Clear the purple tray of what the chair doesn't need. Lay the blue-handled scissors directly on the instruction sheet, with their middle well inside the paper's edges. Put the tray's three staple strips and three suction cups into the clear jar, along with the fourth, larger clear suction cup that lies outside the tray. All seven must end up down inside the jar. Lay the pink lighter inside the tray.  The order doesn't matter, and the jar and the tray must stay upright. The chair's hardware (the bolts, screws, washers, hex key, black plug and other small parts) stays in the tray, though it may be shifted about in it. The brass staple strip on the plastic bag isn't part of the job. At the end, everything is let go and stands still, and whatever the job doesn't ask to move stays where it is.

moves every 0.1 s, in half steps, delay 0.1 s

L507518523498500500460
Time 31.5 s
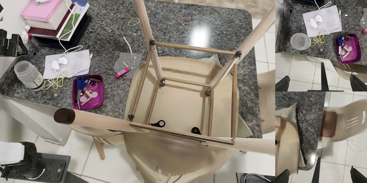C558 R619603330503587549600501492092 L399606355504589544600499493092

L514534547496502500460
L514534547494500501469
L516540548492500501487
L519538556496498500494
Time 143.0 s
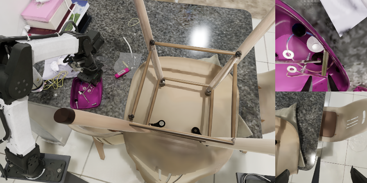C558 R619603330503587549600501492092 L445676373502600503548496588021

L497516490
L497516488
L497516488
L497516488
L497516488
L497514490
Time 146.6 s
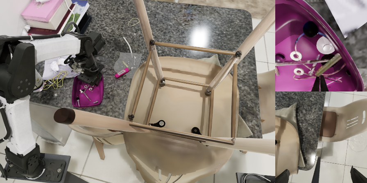C558 R619603330503587549600501492092 L444677372500600500548500588000

L506398517508500497500
L506420517509500495500
L503446512509500495500
L500464504508500497500
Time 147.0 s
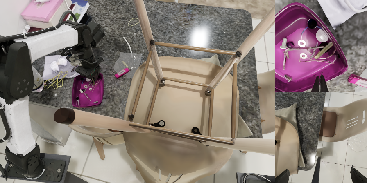C558 R619603330503587549600501492092 L445668373500600499548501588000

L500464504508500497500
L501464506508500497500
L501466506507500495500
L503468506507500495500
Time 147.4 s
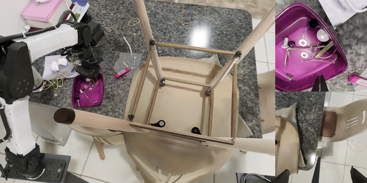C558 R619603330503587549600501492092 L445667373500600499548501588000

L500474504508500497500
L498482504
L498494500
hold
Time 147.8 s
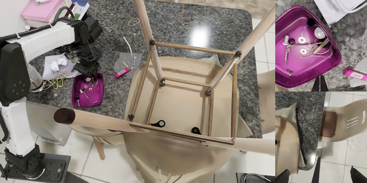C558 R619603330503587549600501492092 L445663374502600503548497587000

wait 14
L496504498502510504512
L494506501507522509512
L490506503512532515508
L489504509518540518500
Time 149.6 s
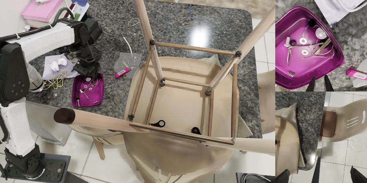C558 R619603330503587549600501492092 L445664373501600503553497585011

L487502510521544522500
L489502509521548526500
L489502509521550526500
L487504510521550528500
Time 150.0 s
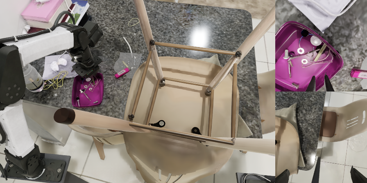C558 R619603330503587549600501492092 L443665374495599513569494572012

L487504508521550528500
L489502507521548528500
L491502507521548528500
L491502507519548528500
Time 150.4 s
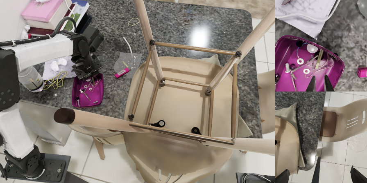C558 R619603330503587549600501492092 L442666376490596527586494551012

L489510505515540524500
L489518507511530521500
L491514505508518515500
L495514505505510511500
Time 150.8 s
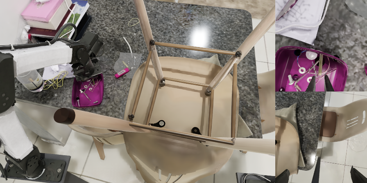C558 R619603330503587549600501492092 L441669376488593534593499536012

L498516504505506509500
L501516506505504507500
L500520504503502506500
L500524502501502506500
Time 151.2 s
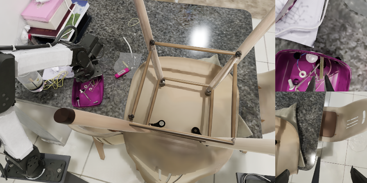C558 R619603330503587549600501492092 L441670377488593536594499534012

L500528502501502506500
L500528500501502506500
L500526498499502508500
L498522498497500508500
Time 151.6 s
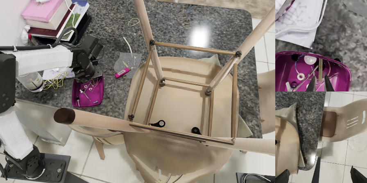C558 R619603330503587549600501492092 L441671377489592537594498534012

L500520500499500508500
L500520500499500508500
L500520500499500508500
L500518500499500506500
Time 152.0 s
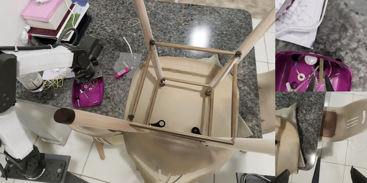C558 R619603330503587549600501492092 L441672377488592537594499534012

L500510502
L500502504
hold
hold
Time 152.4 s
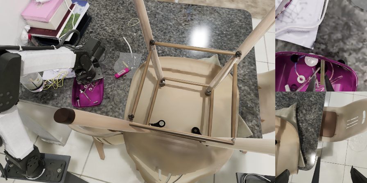C558 R619603330503587549600501492092 L440673377485592536594502533012

hold
L504504503
L507510505
L504514503
L502514502
